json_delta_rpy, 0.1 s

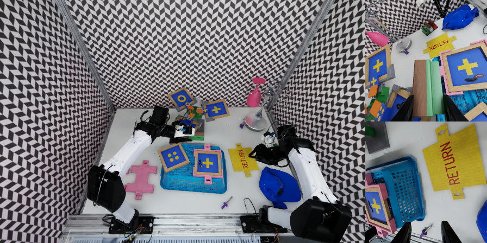R 257 -282 171, 28 39 -88, -21 -87 -45, 39. L 332 29 253, 13 -85 -50, -90 11 -42, 39. Camera -107 58 905, 63 1 -78, -1 -100 -1

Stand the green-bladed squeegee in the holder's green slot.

{"right": {"position": {"x": -2.5, "y": 4.8, "z": 1.4}, "rotation": {"roll": 0.9, "pitch": -0.1, "yaw": 1.5}, "grip": 0.43}, "left": {"position": {"x": -9.0, "y": -1.4, "z": -4.9}, "rotation": {"roll": 0.2, "pitch": -0.7, "yaw": -1.7}, "grip": 0.00}}
